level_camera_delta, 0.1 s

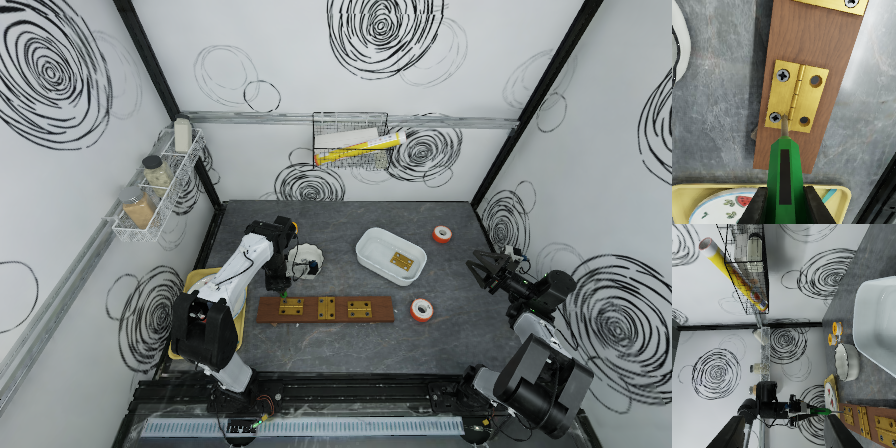R 401 649 421, -71 0 71, -1 100 -1, 49. L -147 755 385, 1 100 -4, 20 -4 -98, 21. Camera 900, 2 77 64, 100 -2 0

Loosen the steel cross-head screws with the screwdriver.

R500500500500500500501 L493496501509510500479
